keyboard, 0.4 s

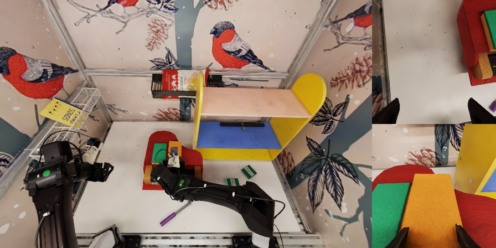R -44 682 378, -1 39 92, 100 4 0, 54. L -335 591 287, 10 83 55, 99 -1 -17, 85. Camera 875, 2 75 67, 100 -2 0

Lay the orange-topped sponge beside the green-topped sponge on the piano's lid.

R> d1 w1 x40
